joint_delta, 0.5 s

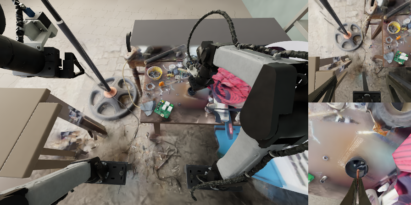R joints 6 114 86 -57 0 -14, 388 -192 54, 8 2 -100, 34 -94 1, 5. L joints 12 78 99 -83 6 11, 282 273 308, 49 0 -87, -1 -100 -1, 93. Camera 54 -11 559, 45 5 -89, 4 -100 -4

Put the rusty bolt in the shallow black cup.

R500492494521489502496
